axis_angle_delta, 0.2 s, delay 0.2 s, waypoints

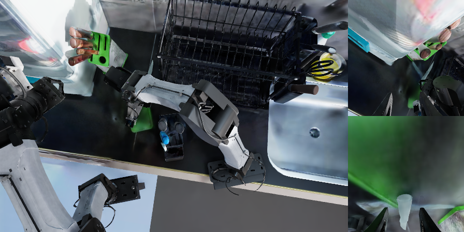R 326 69 30, 30 0 -96, 44 89 14, 44. L 290 272 283, 67 -12 -73, 24 -90 37, 40. Camera -2 4 837, 27 -6 -96, -18 -98 1

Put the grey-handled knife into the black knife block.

right position: 0.1 0.4 -1.2; rotation: 0.28 -0.67 -0.68 1.7; gripper: 4.4
left position: 0.0 0.0 0.0; rotation: 0.45 -0.65 0.61 0.3; gripper: 4.0
